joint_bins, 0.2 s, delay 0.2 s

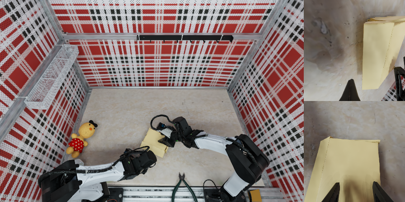R joints 38 99 50 1 -24 -21, 289 5 77, 24 70 -68, 93 -36 -4, 50. L joints -63 72 28 -13 -20 -117, 176 81 54, 53 -30 -80, 69 -40 60, 0. Camera -96 57 911, 62 1 -78, 1 -100 0

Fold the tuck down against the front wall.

128 130 127 131 127 127 135 134 134 130 128 133 133 0
